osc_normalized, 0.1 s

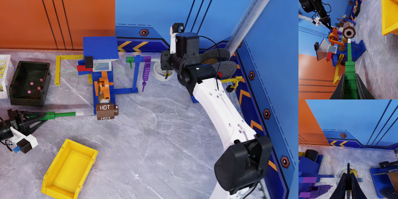R 541 -202 254, 83 6 -56, 7 -100 0, 12. L 359 234 123, 42 -90 -13, -35 -3 -93, 20. Camera 6 2 847, 50 -16 -85, -9 -99 14

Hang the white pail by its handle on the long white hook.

[0.002, 0.001, 0.004, 0.001, -0.006, 0.005, 0.18, 0.000, 0.000, 0.000, 0.000, 0.000, 0.000, 0.85]
